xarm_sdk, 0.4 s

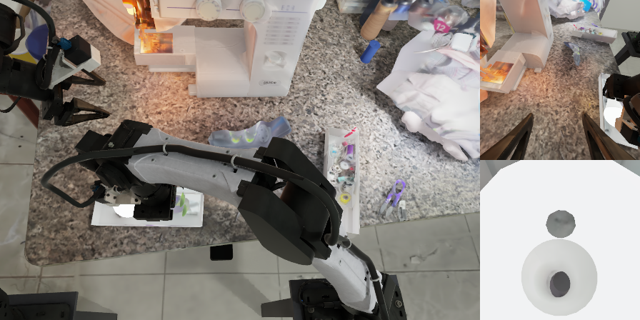R 209 52 16, -1 -15 -99, 100 -6 0, 44. L 378 165 151, 15 -80 -58, -98 -19 2, 68. Camera -1 -6 697, 41 -13 -90, -6 -99 12
right.set_servo_cartesian([208.9, 52.0, 16.0, -180.0, 8.5, 86.3])
right.set_gripper_position(404)
left.set_servo_cartesian([378.1, 165.2, 151.4, 178.4, -54.3, -77.7])
left.set_gripper_position(625)

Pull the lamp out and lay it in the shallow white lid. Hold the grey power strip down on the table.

right.set_servo_cartesian([210.7, 52.2, 40.5, -179.7, 8.0, 85.9])
right.set_gripper_position(449)
left.set_servo_cartesian([378.2, 165.2, 151.4, 178.4, -54.3, -77.7])
left.set_gripper_position(630)
